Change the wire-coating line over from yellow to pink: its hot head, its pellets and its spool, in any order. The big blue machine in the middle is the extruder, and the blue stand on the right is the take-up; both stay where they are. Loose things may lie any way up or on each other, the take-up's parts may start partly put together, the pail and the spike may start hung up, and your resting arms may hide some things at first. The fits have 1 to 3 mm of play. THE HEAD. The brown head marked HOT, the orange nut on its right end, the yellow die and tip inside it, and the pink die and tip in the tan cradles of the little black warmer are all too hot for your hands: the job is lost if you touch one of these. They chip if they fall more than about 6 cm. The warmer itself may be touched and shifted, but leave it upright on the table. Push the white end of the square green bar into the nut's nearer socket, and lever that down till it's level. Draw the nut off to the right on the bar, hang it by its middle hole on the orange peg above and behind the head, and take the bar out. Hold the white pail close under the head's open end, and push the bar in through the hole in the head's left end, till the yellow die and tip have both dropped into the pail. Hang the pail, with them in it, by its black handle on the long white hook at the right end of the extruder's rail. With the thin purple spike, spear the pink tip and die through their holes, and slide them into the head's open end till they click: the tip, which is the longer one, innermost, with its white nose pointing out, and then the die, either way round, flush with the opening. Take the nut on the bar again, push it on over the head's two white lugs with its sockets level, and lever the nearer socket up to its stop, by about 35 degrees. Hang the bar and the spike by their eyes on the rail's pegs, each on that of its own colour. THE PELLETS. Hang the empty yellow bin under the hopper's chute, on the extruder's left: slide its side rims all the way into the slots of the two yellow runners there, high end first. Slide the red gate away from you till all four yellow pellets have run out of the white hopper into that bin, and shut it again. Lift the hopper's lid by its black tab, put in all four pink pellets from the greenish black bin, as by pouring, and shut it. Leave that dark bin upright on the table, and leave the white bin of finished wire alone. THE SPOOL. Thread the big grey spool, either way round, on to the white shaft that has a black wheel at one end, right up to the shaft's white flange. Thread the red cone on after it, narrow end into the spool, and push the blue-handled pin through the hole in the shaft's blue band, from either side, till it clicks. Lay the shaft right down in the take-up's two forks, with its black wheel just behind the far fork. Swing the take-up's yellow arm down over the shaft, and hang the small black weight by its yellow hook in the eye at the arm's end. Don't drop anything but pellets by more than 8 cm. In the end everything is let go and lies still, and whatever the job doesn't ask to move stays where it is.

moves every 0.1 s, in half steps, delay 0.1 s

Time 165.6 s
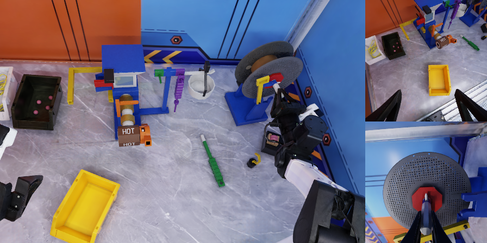C559 R599655373495503600494600497016 L443626293525573564593500464085

R500520500
R500514500
R500506500
hold
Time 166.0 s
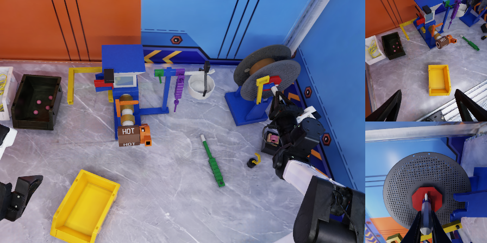C559 R599657373495503600494600496016 L443626293525573564593500464085

hold
hold
hold
hold
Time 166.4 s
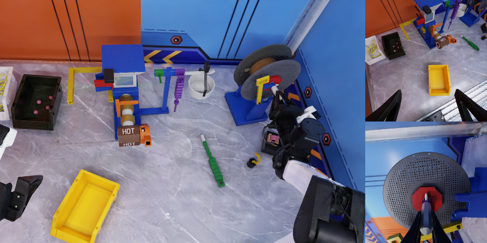C559 R599657373495502600494600497016 L443626293525573564593500464085

hold
hold
hold
hold
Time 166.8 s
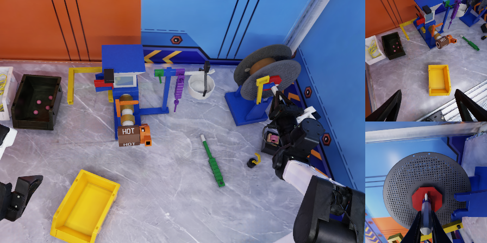C559 R599657373495502600492600497016 L443626293525573564593500464085

R501506502
R498510501
R498514501
R498514501
R497512503501500502490
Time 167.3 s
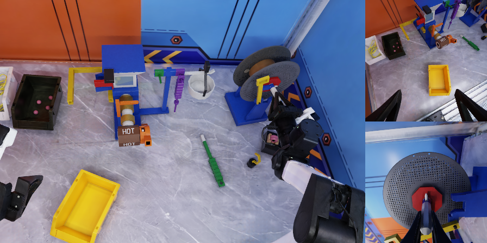C559 R599659373495503600492600496016 L443626293525573564593500464085

R496510501
R496512501500498503490
R496512501
R496516501
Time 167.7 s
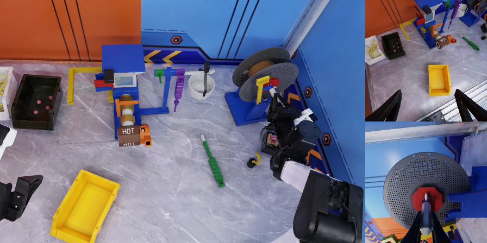C559 R599661373495502600491600497016 L443626293525573564593500464086

R496520501
R496516501
R496514501
R496512501
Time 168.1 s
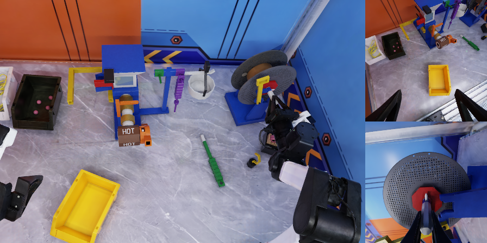C559 R599664373495504600490599496016 L443626293525573564593500464086

R497510500
R498510501
R497512503
R498510501
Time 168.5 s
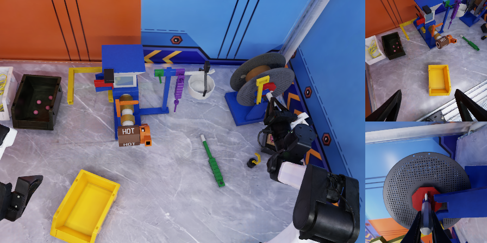C559 R599667373495504600490599496016 L443626293525573564593500464086

R497512500
R497512500
R497510500
R496510501
